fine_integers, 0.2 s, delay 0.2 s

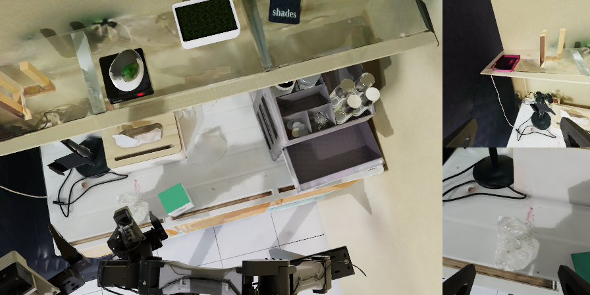R 242 228 70, 74 12 -66, 17 -99 2, 89. L 210 310 498, 91 36 -22, 33 -93 -15, 92. Camera 161 15 1096, 21 -5 -98, -24 -97 0
24231,22782,6996,-28015,-2523,-12695,8900,20977,30976,49848,-22110,-2402,-17186,9200

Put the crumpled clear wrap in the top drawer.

25197,23024,5125,-27934,-2445,-12690,8994,20976,30980,49848,-22108,-2404,-17185,9200
